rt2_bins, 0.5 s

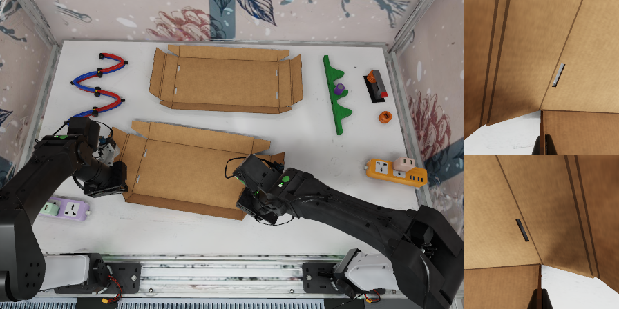R 168 -67 50, 5 27 -96, -46 -85 -26, 2. L 219 261 48, -3 -27 -96, 17 -95 26, 2. Camera -12 -4 847, 38 -2 -92, 0 -100 2

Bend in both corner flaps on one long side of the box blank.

0 128 129 128 129 128 128 161 128 128 128 128 128 127 162
